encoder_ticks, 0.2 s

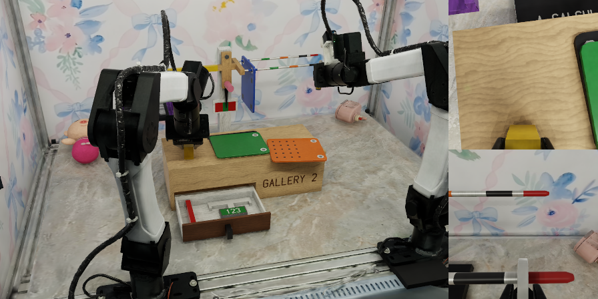R joints 12 90 66 4 12 4, 492 -242 259, 94 -2 -34, -2 -100 1, 15. L joints -27 82 64 -41 -10 -16, 332 172 162, 52 -8 -85, -14 -99 0, 24. Camera -658 297 701, 85 -19 -49, -21 -98 0
2184,3077,2799,2098,2182,2089,15,1746,2975,2775,1580,1932,1863,24

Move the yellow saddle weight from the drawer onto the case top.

2252,3102,2827,2082,2243,2121,12,1747,2975,2774,1580,1932,1863,0
